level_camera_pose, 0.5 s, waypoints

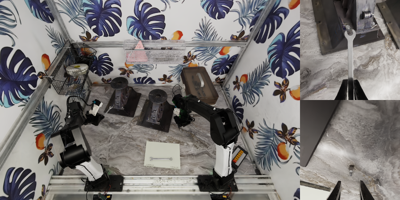R 214 843 457, 4 100 -9, 94 0 34, 29. L -308 798 499, 42 71 57, 87 -14 -47, 8. Camera 893, 1 78 63, 100 -1 0
R553711364504600491594500534029 L423699375542571557587486453008

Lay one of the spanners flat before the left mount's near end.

R554720363503600491594500535028 L423699375542571557587486453000
